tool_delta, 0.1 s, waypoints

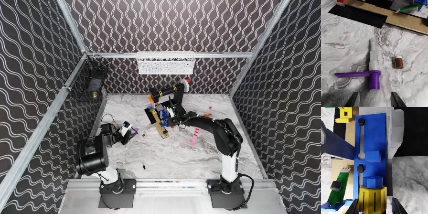R 69 828 534, -36 82 44, 89 17 43, 40. L -209 849 442, 61 57 55, 70 -8 -71, 40. Camera 900, 0 78 63, 100 0 0

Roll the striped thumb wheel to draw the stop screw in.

R520494480545508523501 L499500500500499501499
